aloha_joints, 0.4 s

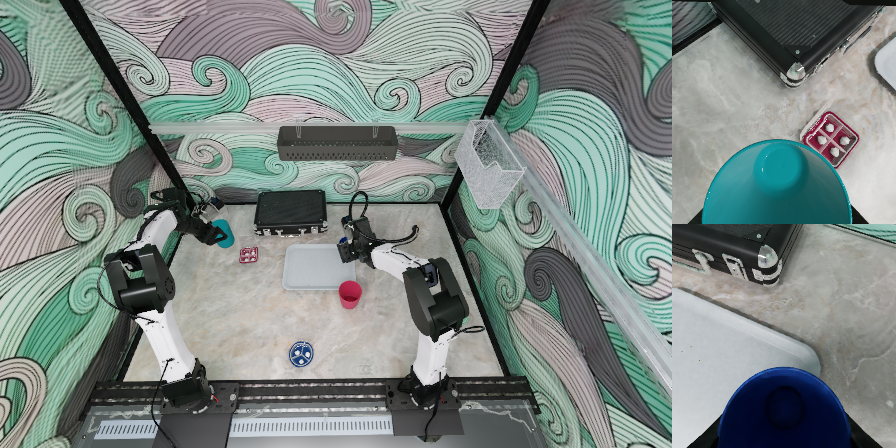R joints 22 108 69 -11 -1 -1, 446 -115 90, 60 27 -76, 41 -91 0, 61. L joints 15 121 103 -51 28 49, 491 350 127, 42 -37 -83, -65 -76 1, 68. Camera -122 -56 898, 64 -2 -77, -1 -100 1
[0.258, 2.112, 1.801, -0.896, 0.482, 0.863, 0.73, 0.391, 1.884, 1.196, -0.186, -0.023, -0.025, 0.66]

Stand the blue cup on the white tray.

[0.257, 2.124, 1.805, -0.899, 0.480, 0.864, 0.61, 0.465, 1.815, 1.072, -0.071, -0.005, -0.002, 0.55]
